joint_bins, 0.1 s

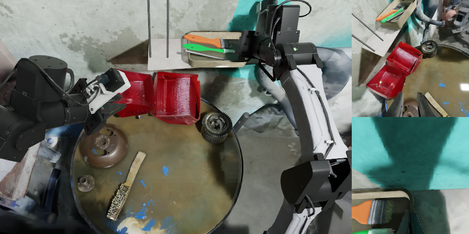R joints 5 112 120 -46 -3 11, 543 -249 305, 78 13 -61, 1 -98 -20, 2. L joints -27 78 91 -50 21 30, 312 86 345, 50 -65 -57, -86 -47 -22, 20. Camera -3 -22 855, 48 -4 -88, -1 -100 3

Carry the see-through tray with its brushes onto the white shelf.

128 129 129 127 127 128 0 128 128 128 128 128 128 56
